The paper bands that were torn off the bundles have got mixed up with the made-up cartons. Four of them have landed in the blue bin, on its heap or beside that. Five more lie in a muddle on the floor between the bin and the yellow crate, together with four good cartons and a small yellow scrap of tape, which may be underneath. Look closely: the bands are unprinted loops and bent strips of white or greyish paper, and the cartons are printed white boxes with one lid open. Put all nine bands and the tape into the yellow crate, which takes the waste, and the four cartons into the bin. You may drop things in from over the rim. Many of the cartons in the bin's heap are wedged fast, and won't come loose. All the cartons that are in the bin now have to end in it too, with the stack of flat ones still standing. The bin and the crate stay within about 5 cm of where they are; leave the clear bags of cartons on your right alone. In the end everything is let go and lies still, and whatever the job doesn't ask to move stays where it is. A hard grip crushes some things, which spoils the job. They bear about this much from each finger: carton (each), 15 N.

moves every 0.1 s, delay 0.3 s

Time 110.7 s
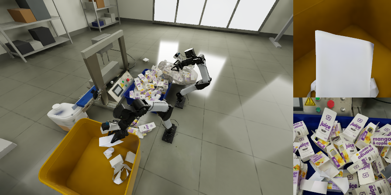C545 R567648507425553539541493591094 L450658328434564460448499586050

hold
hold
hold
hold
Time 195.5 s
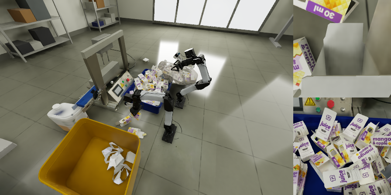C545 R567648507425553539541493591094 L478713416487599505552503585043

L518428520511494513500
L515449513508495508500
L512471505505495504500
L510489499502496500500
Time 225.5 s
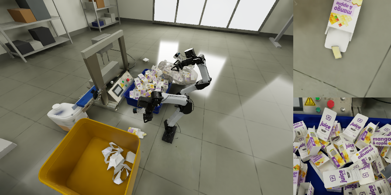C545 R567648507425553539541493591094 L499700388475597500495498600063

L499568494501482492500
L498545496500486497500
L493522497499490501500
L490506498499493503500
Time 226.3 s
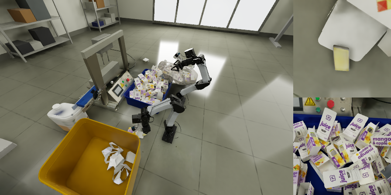C545 R567648507425553539541493591094 L499738386501600501471499596063

L498500499
L498499499
L498499499
L498498499
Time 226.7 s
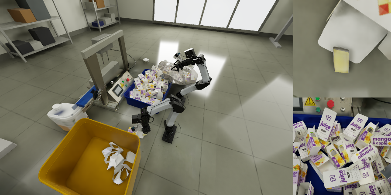C545 R567648507425553539541493591094 L499738386501600501469499595063

L498498499
L498498500
hold
hold
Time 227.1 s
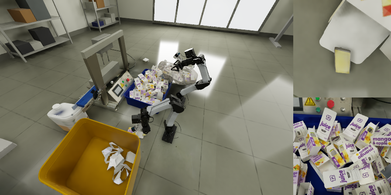C545 R567648507425553539541493591094 L499738386501600501468500595063

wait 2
L503507501499500505495
L506513501497499510495
L509519502496499513494
L508519502495499516494
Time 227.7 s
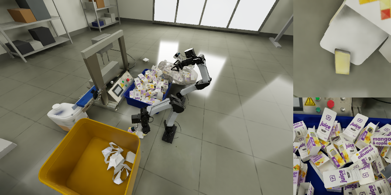C545 R567648507425553539541493591094 L498738386501600500468500595063

L499520500496499513494
L494521498497498509494
L490520498498499506494
L492518498499499504494
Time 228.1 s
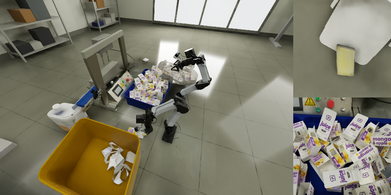C545 R567648507425553539541493591094 L503744387491600497468500595054

L495516499499500503494
L496514499500500502494
L498514499500500501495
L499514499
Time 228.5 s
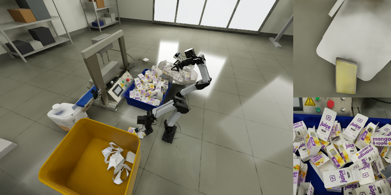C545 R567648507425553539541493591094 L501749386486599495467500594045

L500514500
L501511500
L502508500500500501495
L503506500500500501495
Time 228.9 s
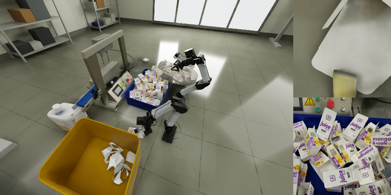C545 R567648507425553539541493591094 L500752386485599495467500594039

L504506501500500500494
L504505501500500500494
L504505500500500500494
L504504500500500500494
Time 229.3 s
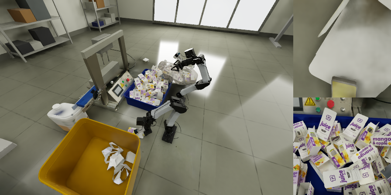C545 R567648507425553539541493591094 L499753386485599495467500594034

L502502500500500500494
L500500500500500501494
L499499500500500501494
L499499500500500501494
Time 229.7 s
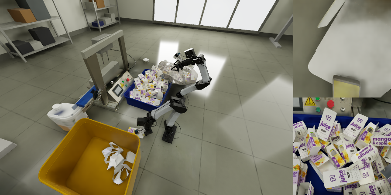C545 R567648507425553539541493591094 L500755386485599495467500594025

L500499500500500500494
L500499500500500500495
L500499500500500500495
L500499500500500500507
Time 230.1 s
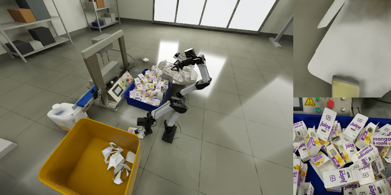C545 R567648507425553539541493591094 L500755386485599495467500594019

hold
hold
hold
L502484501
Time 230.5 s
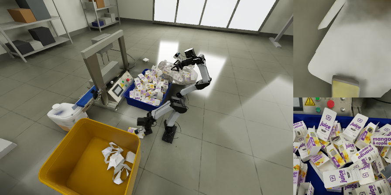C545 R567648507425553539541493591094 L500755386484599495467499594019

L503469501
L501450501500501502500
L500440500500502502500
L501436499500503503500
L503437499499504503500
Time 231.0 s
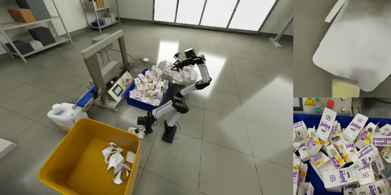C545 R567648507425553539541493591094 L500749386483598495467499594019

L502437498499506505500
L500436497498507507500
L497435496498508508500
L495434497497509509500
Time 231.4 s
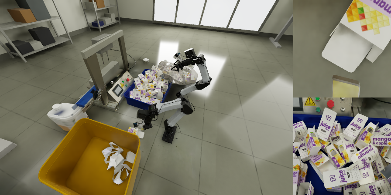C545 R567648507425553539541493591094 L497728386473596495468496595019

L493434497497509510500
L492434498497510510500
L492435497496510510500
L490436498496510510500
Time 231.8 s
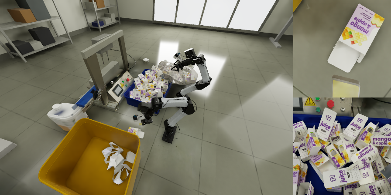C545 R567648507425553539541493591094 L494706384460592493474496596019

L489437498495510510500
L488437498495510511500
L492459500496508507500
L496482502498506502500
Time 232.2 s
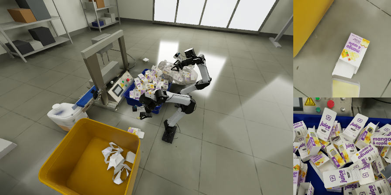C545 R567648507425553539541493591094 L490683382447584492481497598019

L499499503500505498500
L497501503500504499500
L495498502500503501500
L495496502500503502500
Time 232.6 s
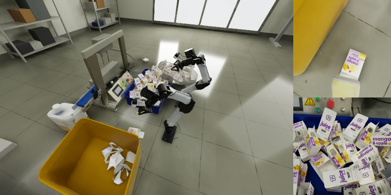C545 R567648507425553539541493591094 L489670382440579491485500599019

L495496502
L495496501
L496497500
L497497499
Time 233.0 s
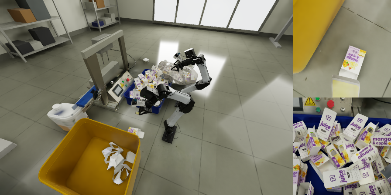C545 R567648507425553539541493591094 L489671382441581492487500599019

L497497499
L498498499
hold
hold
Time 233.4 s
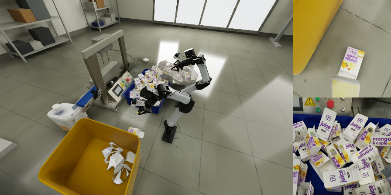C545 R567648507425553539541493591094 L488670382441580493489500599019

hold
hold
hold
L497499497500499500500
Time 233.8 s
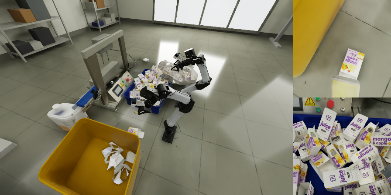C545 R567648507425553539541493591094 L488670382440579493489500599019

L486494489500496501500
L471487476500492503500
L455481462499488505500
L445480447499486506500
L441481434498484507500
L442485422498482508500
L448491418497483508500
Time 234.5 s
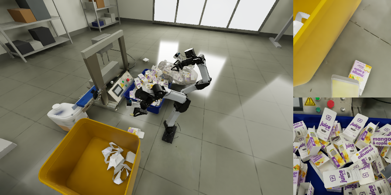C545 R567648507425553539541493591094 L478666373439578487479500598019

L456496418497484508500
L466499424497486507500
L476500438497489506500
L485500459498492504500
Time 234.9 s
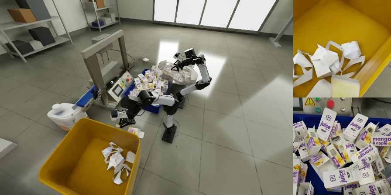C545 R567648507425553539541493591094 L458662347437573473460500592019

L492499481499496503500
L495498495
L497499499
L498499499
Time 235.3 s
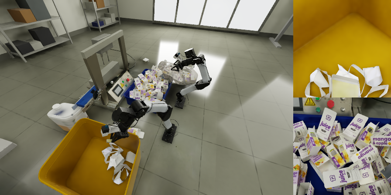C545 R567648507425553539541493591094 L451663328438569463449500586019

hold
hold
hold
L499501500500499500540
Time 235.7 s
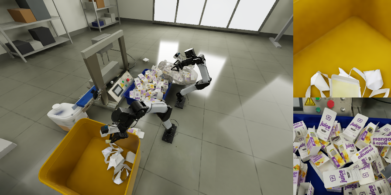C545 R567648507425553539541493591094 L450663327437568463449500586019

L499501500500500500540
L499501500500500500523
hold
L499502501
L500502501
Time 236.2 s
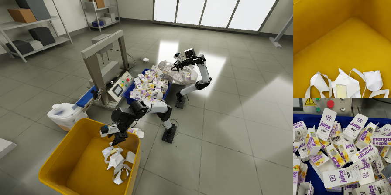C545 R567648507425553539541493591094 L450662327437568462448499586059

L500502501
hold
hold
hold
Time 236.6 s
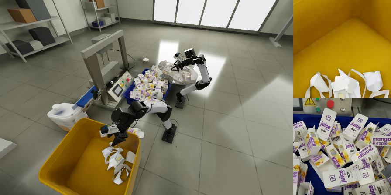C545 R567648507425553539541493591094 L450663327437568462448499586060

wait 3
L501500506500502499500
L502503524501506496500
L505507548501513492500
L513510576500520488500
L527512596499527485500
L541514602498531484500
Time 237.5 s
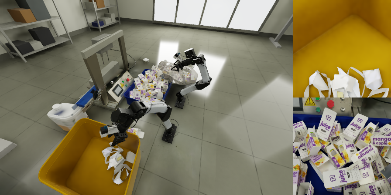C545 R567648507425553539541493591094 L449665329438570465450499587060

L553519599497533482500
L561525590496534481500
L564530577495533481500
L563531561495529482500
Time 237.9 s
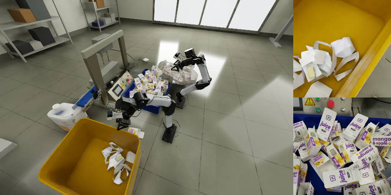C545 R567648507425553539541493591094 L456670360440578483477504597060

L555526544495524485500
L540518527496517489500
L524511511497510492500
L514506503498505494500
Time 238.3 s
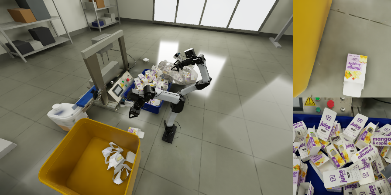C545 R567648507425553539541493591094 L475678386450587498512509599060

L509504500499503496500
L508504500499502496500
L508504500499502496500
L508503500499502496500
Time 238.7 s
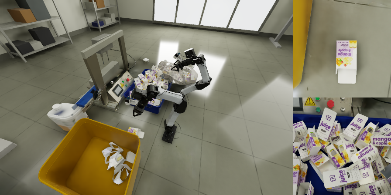C545 R567648507425553539541493591094 L481680391454589501522510597060

L507503500499502497500
L505502500
L502501500
hold
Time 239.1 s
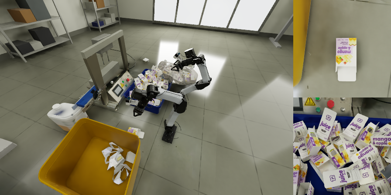C545 R567648507425553539541493591094 L482681391456590501523510597060

hold
hold
hold
L494509500500499497500
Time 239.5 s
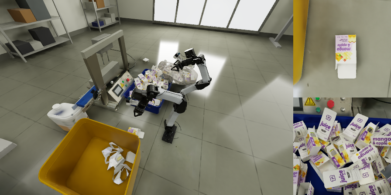C545 R567648507425553539541493591094 L483681391458591501525510596060

L480537499501499490500
L465575497501498480500
L457612496501498472500
L463627495501497470500
L477615495501497476500
L486579496500497486500
L489538497500497497500
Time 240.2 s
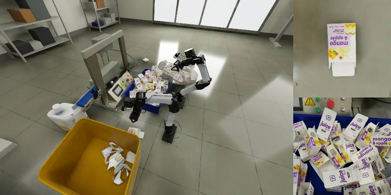C545 R567648507425553539541493591094 L476707391484599501527504596060

L489511497500497502500
L492502497500497503500
L496501497
L498501498
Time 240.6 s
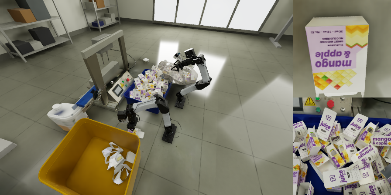C545 R567648507425553539541493591094 L473732390502600501526499596060

L499501498
L500501498
hold
hold
